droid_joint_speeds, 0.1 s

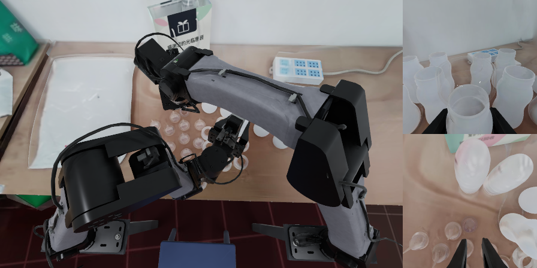R joints 52 132 116 -52 19 34, 376 76 95, 47 7 -88, 23 -97 5, 20. L joints -63 130 48 78 -33 -3, 308 -90 78, 86 -51 -7, -51 -86 -1, 49. Camera 53 5 573, 40 2 -92, 3 -100 -1

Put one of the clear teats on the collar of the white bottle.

[-0.01, 0.02, -0.22, 0.26, -0.02, -0.02, 0.78, 0.00, 0.00, 0.00, 0.00, 0.00, 0.00, 0.92]
